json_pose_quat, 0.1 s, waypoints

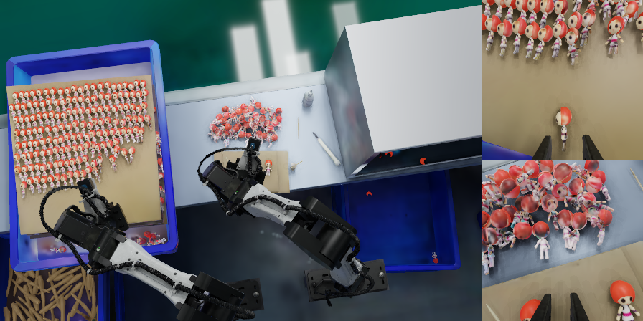R 347 39 29, 64 -27 -72, -42 -91 -3, 16. L 252 411 157, 55 15 -82, 23 -97 -2, 26. Camera 29 110 1413, 23 -3 -97, -15 -99 0
{"right": {"position": [0.347, 0.039, 0.029], "rotation": [0.067, 0.906, -0.204, 0.366], "gripper": 0.016}, "left": {"position": [0.252, 0.411, 0.157], "rotation": [0.044, -0.949, -0.109, -0.293], "gripper": 0.026}}

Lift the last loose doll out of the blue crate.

{"right": {"position": [0.349, 0.039, 0.033], "rotation": [0.063, 0.903, -0.206, 0.372]}, "left": {"position": [0.253, 0.412, 0.156], "rotation": [0.047, -0.949, -0.111, -0.293]}}
